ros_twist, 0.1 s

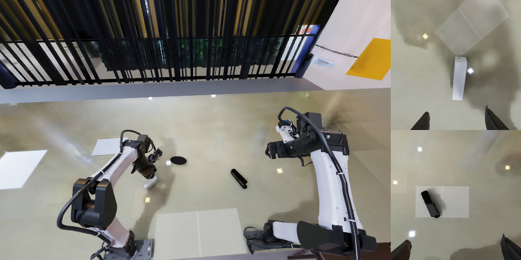R 270 -352 314, 46 1 -89, 2 -100 0, 92. L 310 252 112, 2 -2 -100, -64 -77 0, 56. Camera -79 22 861, 67 -4 -74, -6 -100 0

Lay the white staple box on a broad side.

right_twist: {linear: {x: 0.000, y: 0.000, z: 0.000}, angular: {x: 0.00, y: 0.00, z: 0.00}}
right_gripper: {position: 0.092}
left_twist: {linear: {x: 0.002, y: -0.013, z: -0.032}, angular: {x: 0.03, y: 0.05, z: -0.09}}
left_gripper: {position: 0.056}
